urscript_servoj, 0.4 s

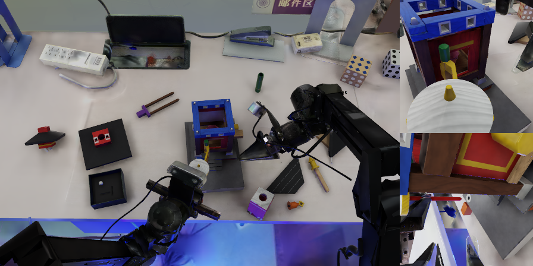R joints 10 126 95 -72 -62 -29, 354 -97 104, -24 86 -45, 35 -35 -87, 24. L joints -53 99 31 52 -26 -5, 315 10 99, 86 -43 -28, -45 -89 -1, 6. Camera 0 -2 862, 48 1 -88, -1 -100 -1
servoj([0.1718, 2.1996, 1.6604, -1.2556, -1.0897, -0.5134]) # right
rq_move(184) # right
servoj([-0.9257, 1.7230, 0.5407, 0.9051, -0.4528, -0.0956]) # left
rq_move(238) # left

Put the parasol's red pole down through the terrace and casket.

rq_move(188) # right
servoj([-0.9273, 1.7666, 0.5229, 0.9911, -0.4631, -0.0952]) # left
rq_move(255) # left
